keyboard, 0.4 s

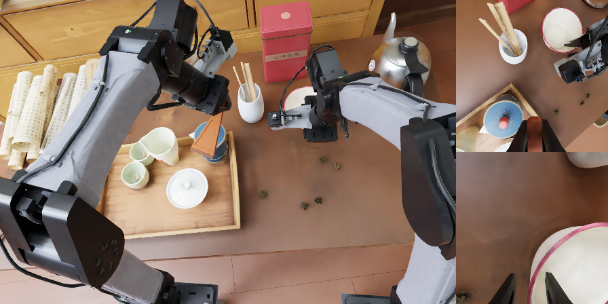R 101 675 392, -16 94 29, 2 -29 96, 33. L -85 510 366, 37 90 23, 83 -21 -52, 15. Camera 714, -13 89 45, 99 15 0

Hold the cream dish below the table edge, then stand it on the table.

L> x15
